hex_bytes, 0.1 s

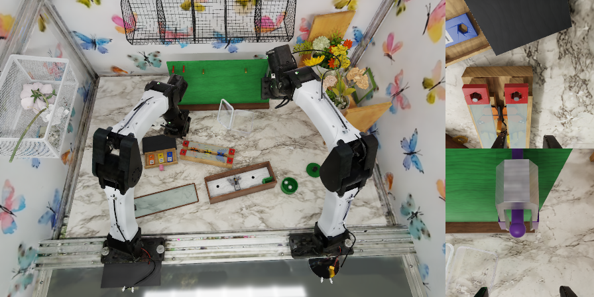R 170 700 581, -1 82 57, 100 0 2, 55. L -141 813 470, 18 98 -1, 21 -3 98, 29. Camera 901, 0 89 45, 100 0 0

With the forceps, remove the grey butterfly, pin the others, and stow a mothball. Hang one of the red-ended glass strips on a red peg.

800800800800800800698800800800800800800AF5
